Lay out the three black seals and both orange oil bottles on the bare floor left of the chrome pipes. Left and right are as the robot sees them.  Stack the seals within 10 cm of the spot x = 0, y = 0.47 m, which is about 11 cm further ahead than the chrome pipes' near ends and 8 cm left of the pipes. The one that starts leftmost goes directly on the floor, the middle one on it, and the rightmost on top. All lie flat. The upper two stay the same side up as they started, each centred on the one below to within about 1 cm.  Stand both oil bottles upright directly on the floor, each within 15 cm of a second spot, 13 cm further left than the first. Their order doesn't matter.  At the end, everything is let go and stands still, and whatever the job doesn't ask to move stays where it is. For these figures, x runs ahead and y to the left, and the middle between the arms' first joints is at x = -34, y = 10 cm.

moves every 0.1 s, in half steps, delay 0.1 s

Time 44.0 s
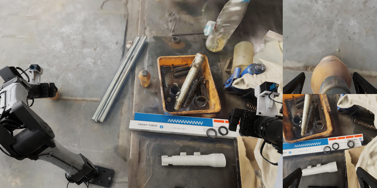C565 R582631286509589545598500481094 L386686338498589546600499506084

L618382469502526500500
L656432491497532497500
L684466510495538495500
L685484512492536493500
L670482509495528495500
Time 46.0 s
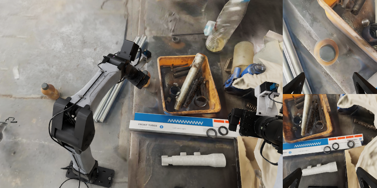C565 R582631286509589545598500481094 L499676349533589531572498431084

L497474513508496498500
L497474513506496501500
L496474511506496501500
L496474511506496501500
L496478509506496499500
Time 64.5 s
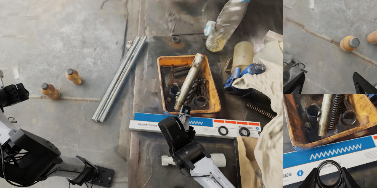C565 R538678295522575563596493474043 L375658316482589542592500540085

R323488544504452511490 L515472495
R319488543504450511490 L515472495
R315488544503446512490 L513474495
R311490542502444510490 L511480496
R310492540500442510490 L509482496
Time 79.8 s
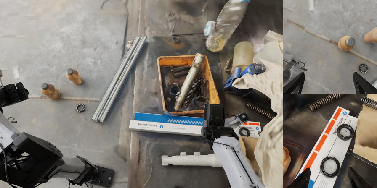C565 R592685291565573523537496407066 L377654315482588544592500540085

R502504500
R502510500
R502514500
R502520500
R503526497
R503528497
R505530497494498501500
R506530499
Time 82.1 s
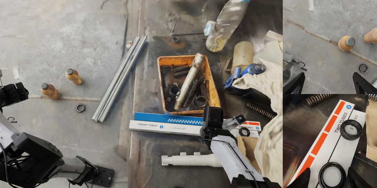C565 R594693292566571524537497407066 L377654315482588544592500540085

hold
hold
R500500498500500500463
R500500498500500500463
R499504496498500500479
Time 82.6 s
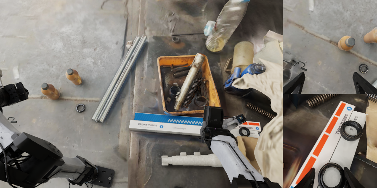C565 R594693293566571524537498407045 L377654315482588544592500540085

R499504494498500500489
R499504494498500500489
R499504494498500500489
R496480493497498505490
R490456492495496507490
R454422487497478507490
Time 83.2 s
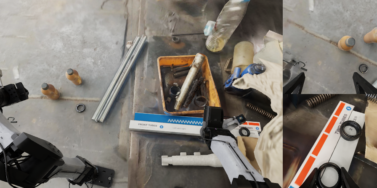C565 R594692292566572523537496407040 L377654315482588544592500540085

R419402487499460506490
R373424488497442507490
R350452495493434506490
R335488504489432504490
R333504511491434504490
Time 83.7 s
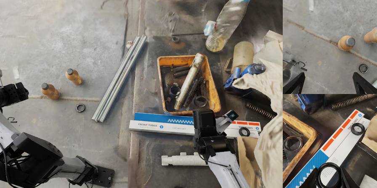C565 R574676291555571544562500422040 L377654315482588544592500540085

R334504517495436503490
R334502525497438505490
R332502530497440505490
R327500533499438504490
R323498534501436506490
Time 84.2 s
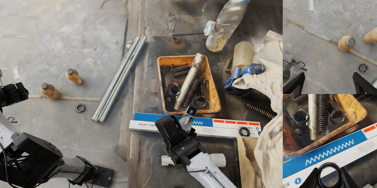C565 R542677294532574559590496456040 L377654315482588544592500540085

R319496534501434506490
R315496535501432506490
R311496536502430508490
R309496535502428508490
R306494531502426508490
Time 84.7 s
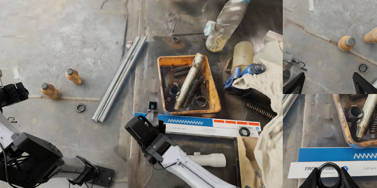C565 R509678299507575566600495495040 L377654315482588544592500540085

R302494530502426508490
R300494528502424508490
R301494524501422506490
R300494522501422506490
R304500519501422506490
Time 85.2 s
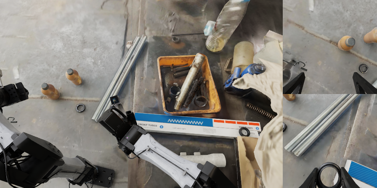C565 R475679305479576562593497536040 L377654315482588544592500540085

R306506519499422506490
R321524524499428506490
R336540527499434504490
R363560529498444502490
R382572531496452501490
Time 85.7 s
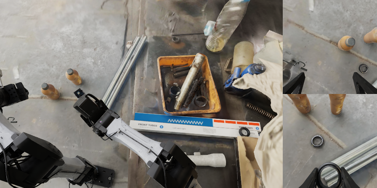C565 R441682314455574550573498568040 L377654315482588544592500540085

R424556518496466501490
R457532501496476501490
R484510491496484501490
R485496495499488504490
R484494499501490506490
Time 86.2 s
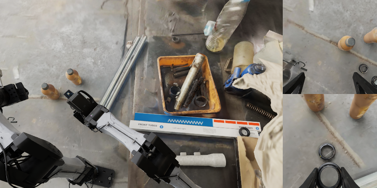C565 R431690316451576542563498578040 L377654315482588544592500540085

R484496499501490506490
R484496499499490506490
R484496499499492506490
R484496501499492506490
R484496501499492506490
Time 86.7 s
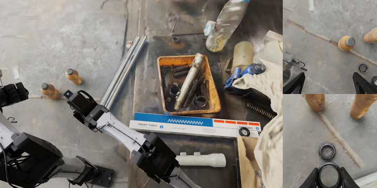C565 R431690316450576542562498578040 L377654315482588544592500540085

R484496501499492506490
R486498501499492506490
R486500501499492506490
R486500501499492506490
R486500501499492506490
R486500501499492506490
R486500501499492506490
R486500503501494506490
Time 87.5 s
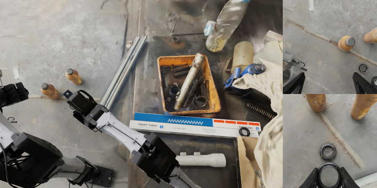C565 R430690316449576541561498579040 L377654315482588544592500540085

R489500504501496506490
R491500504
R493502504
R495504503
R495504503
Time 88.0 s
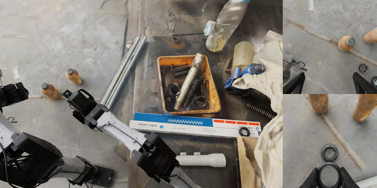C565 R430689316447575539560500580040 L377654315482588544592500540085

R495504503
R495504503
R483516514
R468526523
R458540532
R460556531
R476560520497500495490
R491558508496500493490
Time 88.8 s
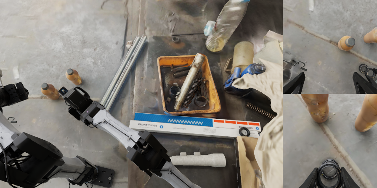C565 R422693322445572541560500580040 L377654315482588544592500540085

R503548497494500493490
R502536498
R500522500
R500518500
R500514500
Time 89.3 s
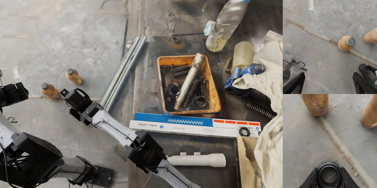C565 R421699322447575540559500580040 L377654315482588544592500540085

R500514500
R500514500
R500514500
R500514500
R500514500
R500514500
R500514500
R500510500
R500506500
hold
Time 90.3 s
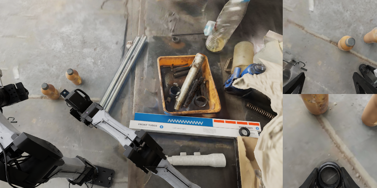C565 R421700322447575540559500580040 L377654315482588544592500540085

hold
hold
R500502500500500500527
R500502500500500500527
R500502500500500500519
hold
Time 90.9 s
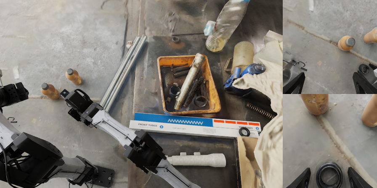C565 R421700322447575540559500580065 L377654315482588544592500540085

hold
R502504500
R512484491
R525462482
R550422465500512498500
R568366453502524502500
R589338446505538505500
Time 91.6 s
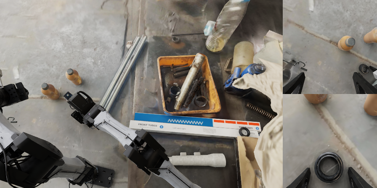C565 R427702319450578538561500579066 L377654315482588544592500540085

R603324447510550510500
R624356449510556510500
R642396457510560508500
R659440470507562505500
R669460476507562505500
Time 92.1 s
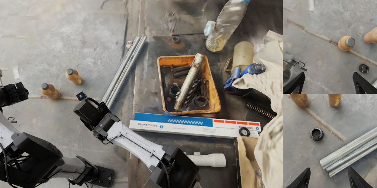C565 R450681308462577551580499560066 L377654315482588544592500540085

R671464478507560505500
R674458483509560506500
R673452488512560508500
R674456483512560508500
R677466479511560504500
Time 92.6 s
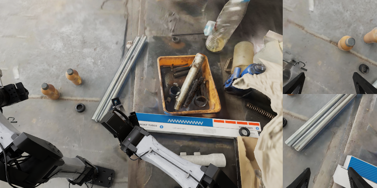C565 R483679302482577561595498530066 L377654315482588544592500540085

R681474474509560502500
R684480469506558499500
R687484464503558497500
R686484462503558495500
R687488458503556493500
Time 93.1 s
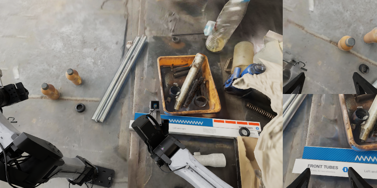C565 R516676298502575566600501496066 L377654315482588544592500540085

R687492454501556494500
R686496450498554492500
R683498449498552492500
R679500448496550493500
R673502447496546493500
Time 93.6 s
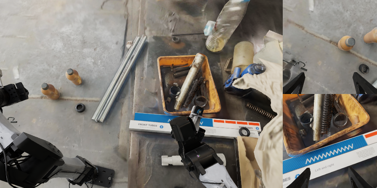C565 R552674293527574562591503458066 L377654315482588544592500540085

R663502447494542493500
R655506449492538493500
R650504454493536495500
R641518472493536495500
R633532490495538495500
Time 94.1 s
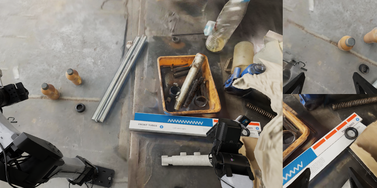C565 R588674283549574545568500427066 L377654315482588544592500540085

R610552515495538495500
R595556531501540494500
R562522530508528490500
R542486524514520487500
R528460515517512486500
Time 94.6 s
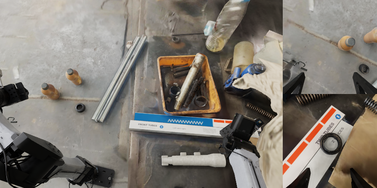C565 R606690284555579526551492414066 L377654315482588544592500540085

R521460510514510489500
R515470501509508492500
R512472499507508492500
R512472497507506492500
R510472498505506493500
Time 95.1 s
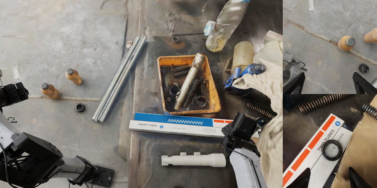C565 R607688286557577528549495413066 L377654315482588544592500540085

R510474498505506493500
R510474498505506493500
R510474498505506493500
R510474498505506493500
R510474498505506493500
R510474498505506493500
R510474498505506493500
R507476496505506493500
R503484495503504495500
R501492496
R499500496
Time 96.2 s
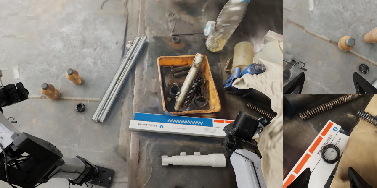C565 R609685286561574529547496412066 L377654315482588544592500540085

R497500497
R497500497
R497500497
R497500497
R497500497
R497500497
R502504500
R509508502
R511510504
R513512505
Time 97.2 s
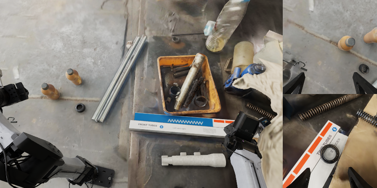C565 R609685286561574528546496411066 L377654315482588544592500540085

R515514511
R515516513
R515516515
R516514517
R514514517
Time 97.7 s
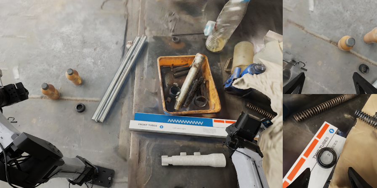C565 R612686286562574526544495410066 L377654315482588544592500540085

R514514519500494502500
R512514520500494502500
R512514518500494502500
R500500500500500500500
R500500500
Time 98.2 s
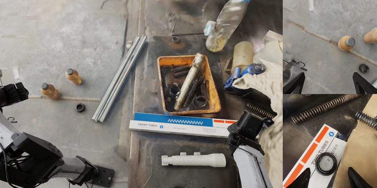C565 R615687287562574526544495410066 L377654315482588544592500540085

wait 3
R500506502
R503512503
R503514503
R505520505
R505526505
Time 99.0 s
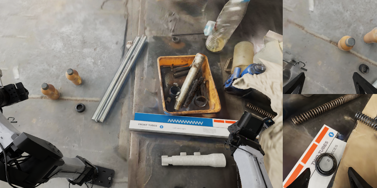C565 R615687287562574526544495410066 L377654315482588544592500540085

R505528503498498500500
R505530503
R504534501498496502500
R502536498
R499538496497496503500
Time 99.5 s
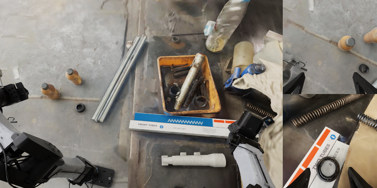C565 R616689288563573527543496410066 L377654315482588544592500540085

R498540500497494503500
R496538501497494503500
R496540501497494505500
R498540500497494505500
R498538500497494505500
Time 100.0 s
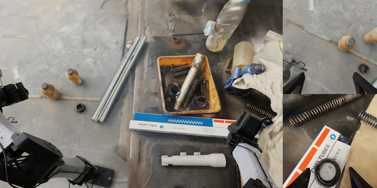C565 R617691289563572527543496410066 L377654315482588544592500540085

R496540499497494505500
R496540499497492505500
R496538499497494505500
R496542499497494505500
R500500500500500500500
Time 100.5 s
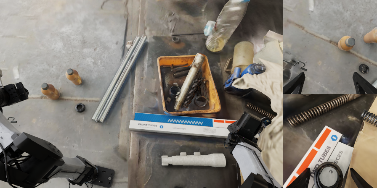C565 R618693290563572528544497410066 L377654315482588544592500540085

R500500500
hold
hold
hold
hold
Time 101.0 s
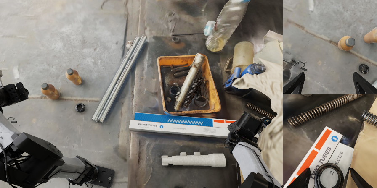C565 R618693290564572528544497410066 L377654315482588544592500540085

R498502498500500500463
R500502498500500500463
R497506497498500500479
R497506497498500500485
R497506497498500500485
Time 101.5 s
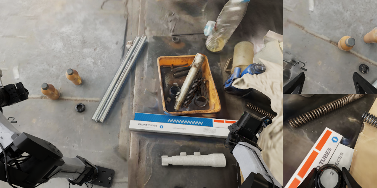C565 R619693290564572528544497410044 L377654315482588544592500540085

R499506496498500500485
R495482495497498505490
R490458492495496507490
R456426485497478507490
R424408479499462506490
R375432482497448507490
R343466493493438508490
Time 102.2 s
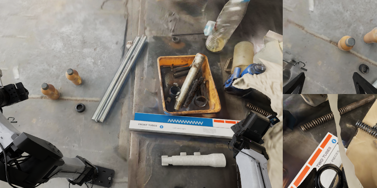C565 R614678288562570536550500414044 L377654315482588544592500540085

R320514501486436511490
R320540500482440510490
R325542503483444508490
R333536505487450505490
R344528505492456502490
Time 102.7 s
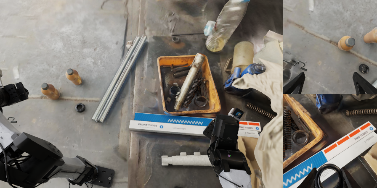C565 R578674292539572557583500444044 L377654315482588544592500540085

R348524506494458499490
R351522509494460499490
R351518513496460499490
R349506522500460500490
R344496527502458502490
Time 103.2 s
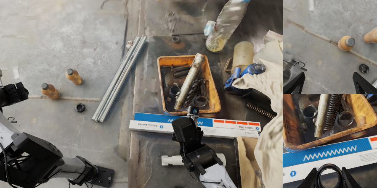C565 R544678294517575564597497477044 L377654315482588544592500540085

R341494532505458503490
R337494533505456505490
R333496532505454505490
R329498532505450505490
R322500530503446505490
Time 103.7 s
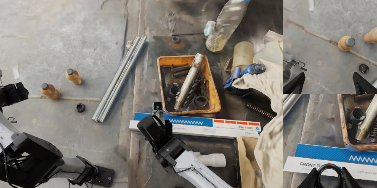C565 R513678298498575566600497506044 L377654315482588544592500540085

R320500528503444505490
R317500525503442503490
R316502521503440503490
R316504519501438504490
R317508516500438502490
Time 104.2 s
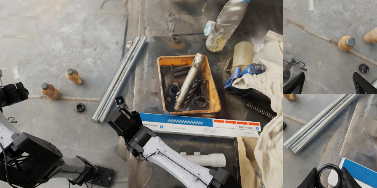C565 R480677304476575562592498538044 L377654315482588544592500540085

R319512516498438502490
R323520513498438500490
R336536517498442498490
R349552522497444497490
R373570527495452495490
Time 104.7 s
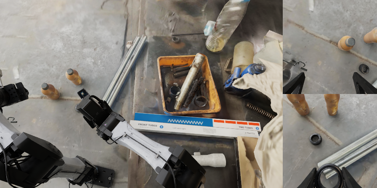C565 R445677312455572553576499566044 L377654315482588544592500540085

R390580530494456493490
R433566514492468493490
R469550496493478495490
R493532485493486495490
R494520489496490499490
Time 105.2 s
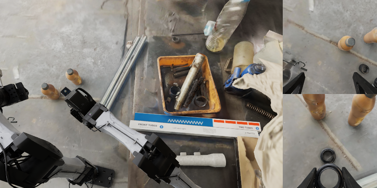C565 R429685317448574543562499578044 L377654315482588544592500540085

R494520493498492498490
R494518493498492498490
R495518495498492498490
R495518495496492501490
R493518495496494501490
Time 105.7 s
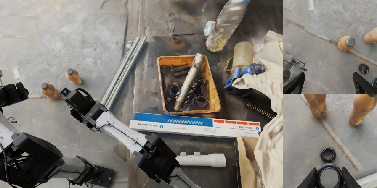C565 R429685317448574542562498579044 L377654315482588544592500540085

R493516495498494500490
R493516495498494500490
R495516495498494500490
R493516495496494501490
R493516495496494501490
R493516495498494500490
R493516495498494500490
R493516495498494500490
R493516495498494500490
R493516495498494500490
R493516495496494501490
R493516495496494501490
R493516495498494500490
R493514495498494502490
R491514498498494502490
R491516496498494502490
R479524507498494502490
R465536518499494504490
R451550529501494506490
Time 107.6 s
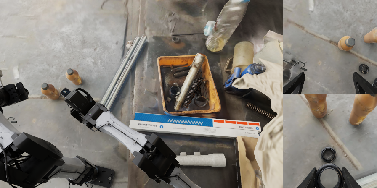C565 R428685317447574542561498579044 L377654315482588544592500540085

R449572531499494504490
R464580522498494500490
R476576511496494499490
R488562503496494499490
R490548502498494500490
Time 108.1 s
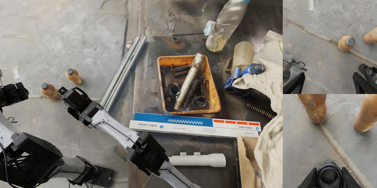C565 R421693322446572543561498579044 L377654315482588544592500540085

R490536502498494502490
R490532502498494502490
R492534502498494502490
R492534502498494502490
R492534500498494502490
